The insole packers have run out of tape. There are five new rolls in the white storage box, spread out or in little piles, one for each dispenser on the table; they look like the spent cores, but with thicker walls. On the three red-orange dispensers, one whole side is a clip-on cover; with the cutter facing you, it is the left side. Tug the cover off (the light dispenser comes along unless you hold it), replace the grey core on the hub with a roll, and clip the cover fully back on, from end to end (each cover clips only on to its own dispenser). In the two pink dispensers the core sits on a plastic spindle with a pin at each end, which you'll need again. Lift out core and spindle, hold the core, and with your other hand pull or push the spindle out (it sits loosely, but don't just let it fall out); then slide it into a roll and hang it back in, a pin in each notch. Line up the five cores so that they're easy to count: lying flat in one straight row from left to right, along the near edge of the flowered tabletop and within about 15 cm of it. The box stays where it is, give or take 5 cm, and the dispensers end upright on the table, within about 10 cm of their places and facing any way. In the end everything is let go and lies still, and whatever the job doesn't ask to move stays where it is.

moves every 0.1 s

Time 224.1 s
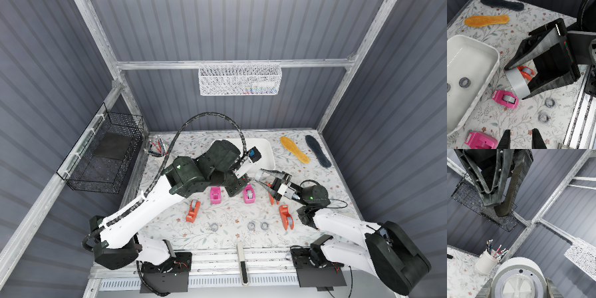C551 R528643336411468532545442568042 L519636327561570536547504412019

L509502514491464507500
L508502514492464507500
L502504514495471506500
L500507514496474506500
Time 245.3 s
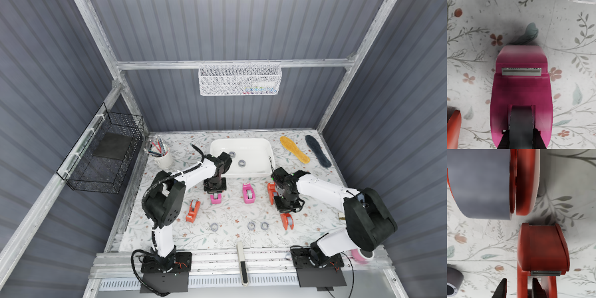C551 R566715327501599488600500507021 L487711350498600499600502505018

R504508494
R504506494
R504506493
R504506493
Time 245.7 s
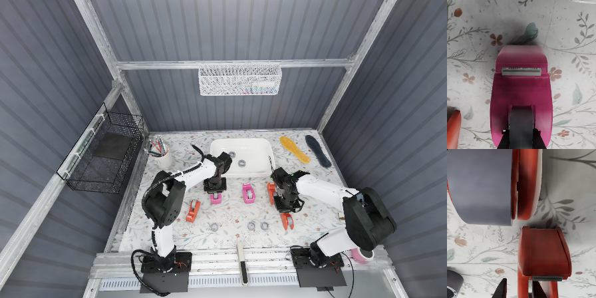C551 R566716327500599489600500507021 L487711350498600499600502505018

R505505492
R504504494
R502502496
hold
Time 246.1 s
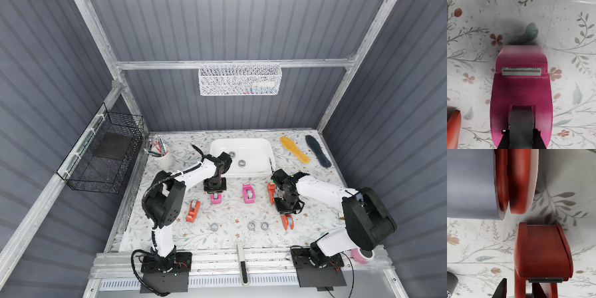C551 R567717326501599487600500507021 L487711350498600499600502505018

hold
hold
hold
hold
R501500500500499500479 L500500500500500500517
